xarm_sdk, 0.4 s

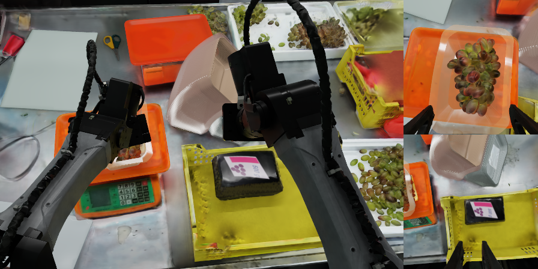R 361 -122 362, 50 0 -87, 0 -100 0, 24. L 425 149 236, 55 16 -82, 28 -96 0, 92. Camera 7 -1 878, 54 -6 -84, -4 -100 5
right.set_servo_cartesian([360.7, -122.4, 361.6, 179.7, -30.0, 0.2])
right.set_gripper_position(217)
left.set_servo_cartesian([424.5, 148.8, 235.7, -179.7, -35.0, 15.9])
left.set_gripper_position(836)

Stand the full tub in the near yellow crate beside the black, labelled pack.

right.set_servo_cartesian([360.6, -122.5, 361.2, 179.7, -29.9, 0.2])
left.set_servo_cartesian([410.7, 191.1, 231.8, -189.9, -24.8, 15.6])
left.set_gripper_position(409)
